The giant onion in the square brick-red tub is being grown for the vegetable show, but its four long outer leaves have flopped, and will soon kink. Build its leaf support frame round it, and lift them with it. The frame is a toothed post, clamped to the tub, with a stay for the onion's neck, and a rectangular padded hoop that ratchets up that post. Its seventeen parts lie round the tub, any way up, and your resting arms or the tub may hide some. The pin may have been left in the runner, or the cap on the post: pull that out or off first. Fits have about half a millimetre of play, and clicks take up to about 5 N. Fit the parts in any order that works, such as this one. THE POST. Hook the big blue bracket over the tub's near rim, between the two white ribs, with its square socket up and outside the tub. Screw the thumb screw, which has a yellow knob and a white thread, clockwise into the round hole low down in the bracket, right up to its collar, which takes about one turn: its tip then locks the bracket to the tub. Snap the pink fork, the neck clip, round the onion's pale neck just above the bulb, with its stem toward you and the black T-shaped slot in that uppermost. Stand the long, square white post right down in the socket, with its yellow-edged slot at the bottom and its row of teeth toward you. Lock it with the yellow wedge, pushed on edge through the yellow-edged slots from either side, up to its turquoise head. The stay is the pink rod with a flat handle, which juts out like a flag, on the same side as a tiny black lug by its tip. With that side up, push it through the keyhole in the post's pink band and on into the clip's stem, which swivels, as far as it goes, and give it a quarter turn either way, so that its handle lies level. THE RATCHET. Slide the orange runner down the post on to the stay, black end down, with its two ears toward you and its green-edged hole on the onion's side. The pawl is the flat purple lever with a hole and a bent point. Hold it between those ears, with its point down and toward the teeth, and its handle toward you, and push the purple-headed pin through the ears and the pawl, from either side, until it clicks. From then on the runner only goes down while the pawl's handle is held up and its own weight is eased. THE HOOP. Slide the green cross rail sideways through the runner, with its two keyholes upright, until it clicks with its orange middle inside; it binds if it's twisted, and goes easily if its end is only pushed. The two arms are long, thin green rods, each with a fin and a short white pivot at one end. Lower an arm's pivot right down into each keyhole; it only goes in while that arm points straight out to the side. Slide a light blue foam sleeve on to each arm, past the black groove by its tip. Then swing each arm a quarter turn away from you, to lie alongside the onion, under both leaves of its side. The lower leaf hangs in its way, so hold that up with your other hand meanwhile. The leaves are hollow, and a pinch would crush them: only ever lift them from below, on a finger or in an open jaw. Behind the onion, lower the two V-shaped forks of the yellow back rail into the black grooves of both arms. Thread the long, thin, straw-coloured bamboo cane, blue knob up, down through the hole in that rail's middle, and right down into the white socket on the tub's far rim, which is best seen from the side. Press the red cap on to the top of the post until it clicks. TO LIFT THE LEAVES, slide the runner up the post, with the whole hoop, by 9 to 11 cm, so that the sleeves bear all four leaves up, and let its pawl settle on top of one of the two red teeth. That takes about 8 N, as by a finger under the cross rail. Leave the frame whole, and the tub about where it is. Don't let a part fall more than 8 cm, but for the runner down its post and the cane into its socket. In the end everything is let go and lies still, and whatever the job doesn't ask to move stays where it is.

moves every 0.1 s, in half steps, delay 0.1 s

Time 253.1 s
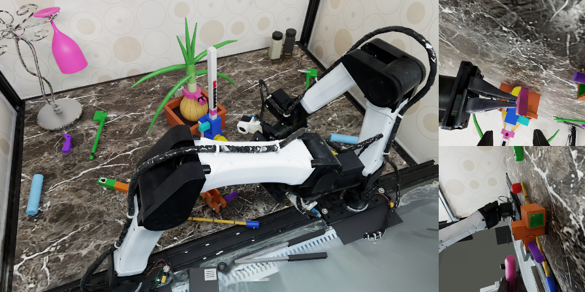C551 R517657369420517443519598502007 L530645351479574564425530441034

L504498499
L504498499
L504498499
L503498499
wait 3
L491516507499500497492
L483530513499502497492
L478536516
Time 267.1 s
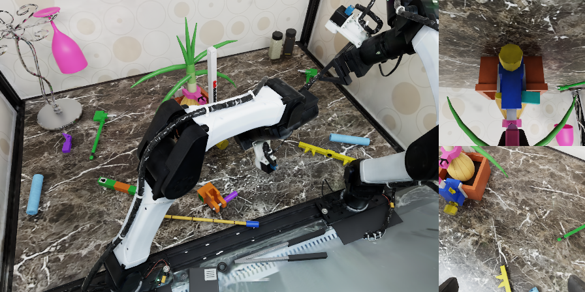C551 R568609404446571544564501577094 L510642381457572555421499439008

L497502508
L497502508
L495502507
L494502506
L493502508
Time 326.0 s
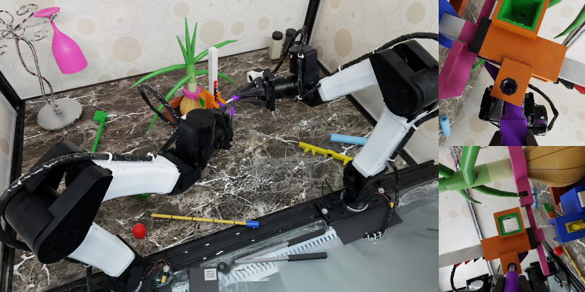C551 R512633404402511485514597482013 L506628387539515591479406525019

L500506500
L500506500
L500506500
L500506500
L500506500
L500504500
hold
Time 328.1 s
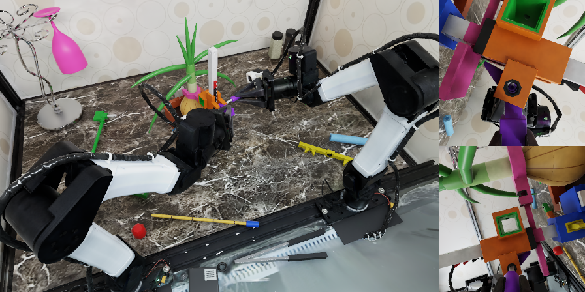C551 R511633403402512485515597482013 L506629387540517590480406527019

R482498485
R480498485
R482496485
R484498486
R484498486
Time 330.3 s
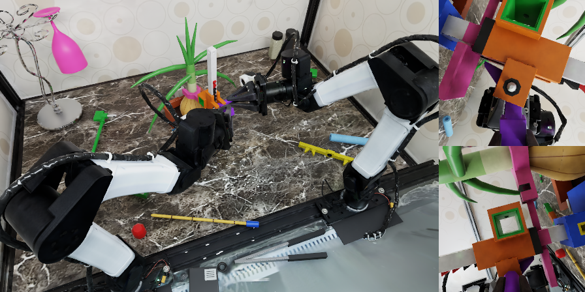C551 R506633400402512486515597482014 L506629387539517590480406526032

R507508530501514496514 L484494456
R527504526499512496512 L468498440495498507500
R547502523499508497500 L458506432490496511500
R558498510499500497540 L451528447479490524500
R560498498498492499540 L447558458469488536500
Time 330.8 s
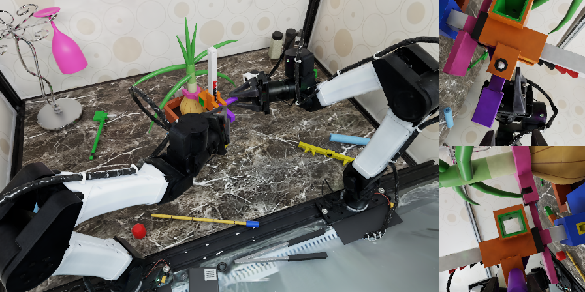C551 R511631402401512489514598483055 L501625378539519590482406528032

R539506490496490499540 L442580465461486546506
R525512494496492499530 L440578466458486549506
R515518499495498496520 L437566468459484549506
R513516506495502496506 L432560466461484550500
R511516510495504496500 L428564462461484552500
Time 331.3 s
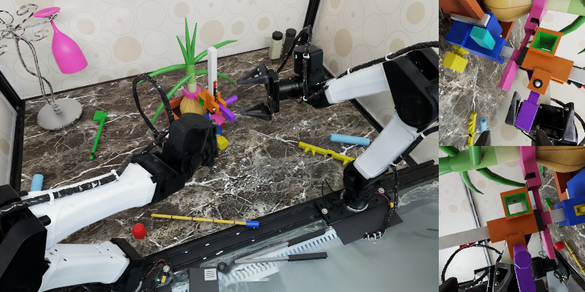C551 R514630399402511484514598484094 L494634374527544585499411546040

R511514512497504497500 L425566459461484552500
R509512512 L426560457461486552500
R504510506 L424560457461486552500
R501508503 L424562457460486554500
R499506502 L422564456460484554500
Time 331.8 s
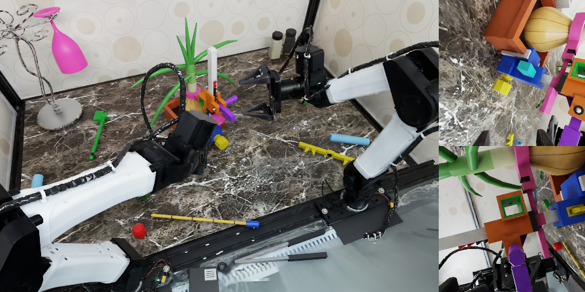C551 R515631400402512485514597483094 L486643368509566574516426565040

R499504502 L421560453460484554500
R499504502 L419554453460484554500
R499504502 L417548452460484554500
R499504502 L417546452462484555500
L415544451462484555500
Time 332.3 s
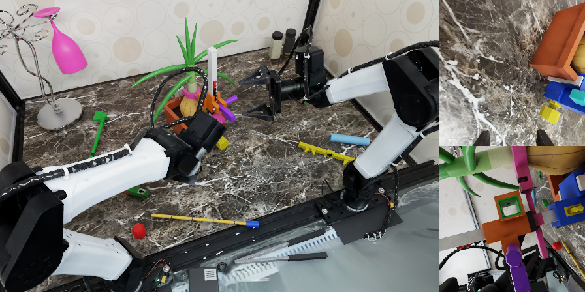C551 R515632400402512485515597482094 L476653362483582555529451582040

L413540451463484553500
L415536453464486553500
L417530454467486552500
L420524455468488548500
L425516459472490545500
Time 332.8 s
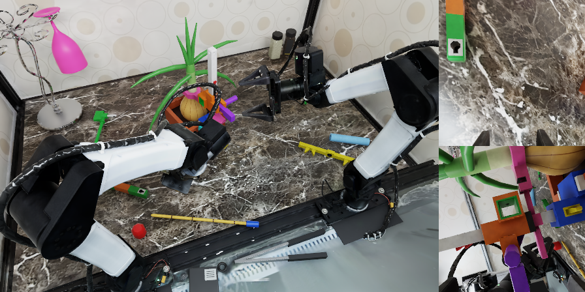C551 R515632400402512485515597482094 L468661357463585537532474591040

L436506465479492537500
L444502468481494536500
L447500469482494532500
L447500471482494532500
L450496472483496530500
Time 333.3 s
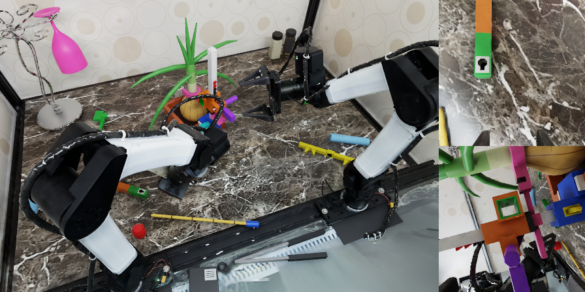C551 R515632400402512485515597482094 L464665355452583528531486594040

L450494472483496530500
L452494473483496530500
L450496472483496530500
L454492473486498527500
L458488475490498524500
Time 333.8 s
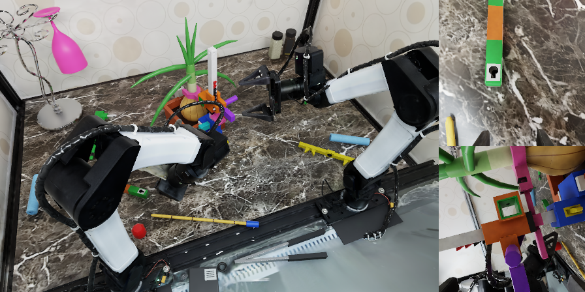C551 R515632400402512485515597482094 L461667353447582522530493595040

L461484478490500522500
L462484476490500522500
L462486476490500522500
L462486476490500522500
L467488478489500519500
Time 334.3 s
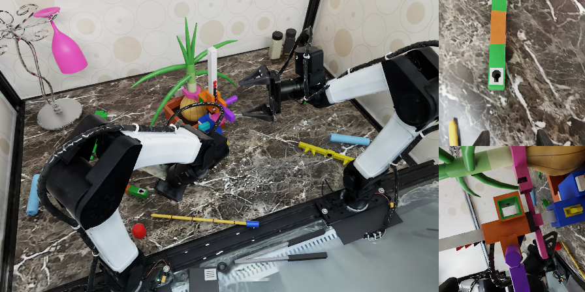C551 R515632400402512485515597482094 L460666353444580522530494595040

L473492480490500516500
L480496485492500510500
L487498489494500506500
L493500491
L498502495
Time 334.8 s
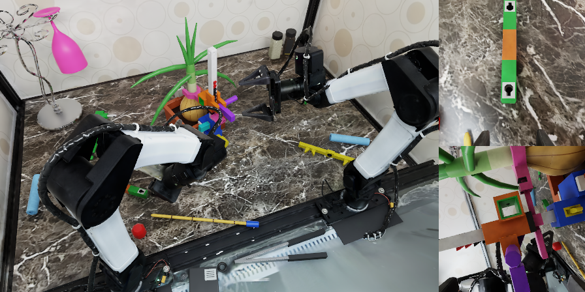C551 R515632400402512485515597482094 L456665351439577519530500595040

L501502496
hold
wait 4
L490518503
L477534507501500496500
L480530510
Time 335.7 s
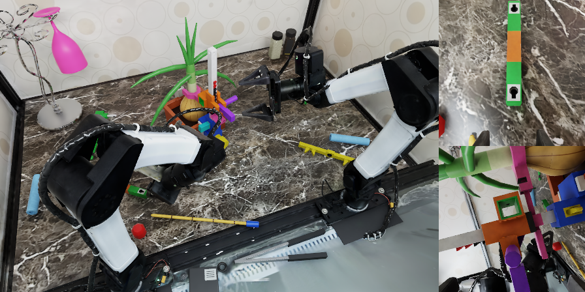C551 R515632401402512485515597482094 L454667349437576517529503596040

L485528520505502493500
L494524530507504492500
L491526526506504494500
L491524525506504496500
L493520525508506496500
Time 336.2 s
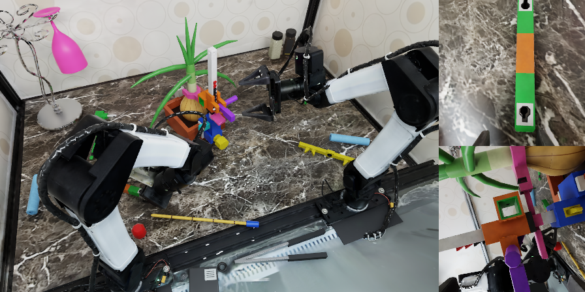C551 R515632401402512485515597482094 L449673350439578515528503596040

L495518526508506496500
L498512525508504496500
L498510525507504498500
L497510522507504498500
L493512521507504498500
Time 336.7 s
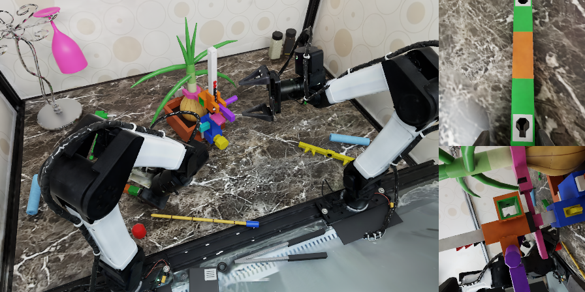C551 R515632401402512485515597482094 L448675351440578516528503596040

L495508520507504498500
L500504519507504498500
L504500520506504500500
L502498518506502500486
L503498516506502500486
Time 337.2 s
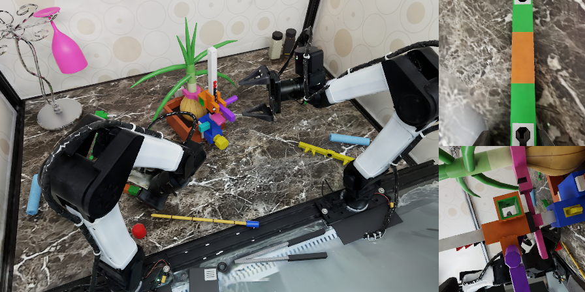C551 R515632401402512485515597482094 L447677351440578516529503596034

L502496518507502498492
L503496516506502500500
L502496511
L504498508
L502498505503500499474
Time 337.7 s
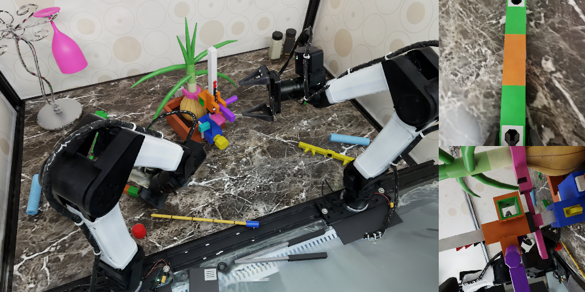C551 R515632401402512485515597482094 L447677353440578518530501595027

L502498505503500499474
L503498503501500498483
L503498503501500498484
L501498503501500498484
hold
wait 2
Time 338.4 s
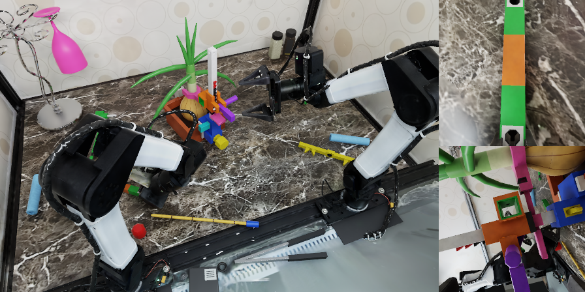C551 R515632401402512485515597482094 L447676353440578519530500595018

hold
L502472501
L503446499
L500432500500514500490
L494432494497526503490
L489448490492540506490
L486458491490550509490
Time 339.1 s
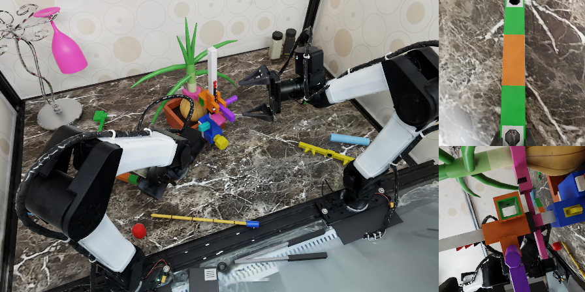C551 R515632401402512485515597482094 L449665356445578529538493592018

L484468492490556511490
L487470500492558512490
L493470508494558511490
L500470513495560507490
L504472514496562505490
